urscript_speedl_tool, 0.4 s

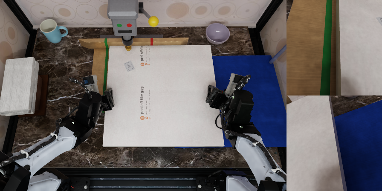R 282 807 360, -9 51 85, 94 33 -10, 70. L -170 814 358, 14 53 83, 96 -28 1, 61. Camera 942, -1 92 39, 100 1 0

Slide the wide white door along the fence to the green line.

speedl(in_tool([-0.001, 0.000, 0.000, 0.01, 0.00, 0.00]), a=5) # right
rq_move(60) # right
speedl(in_tool([0.000, 0.000, 0.000, 0.00, 0.00, 0.00]), a=5) # left
rq_move(89) # left
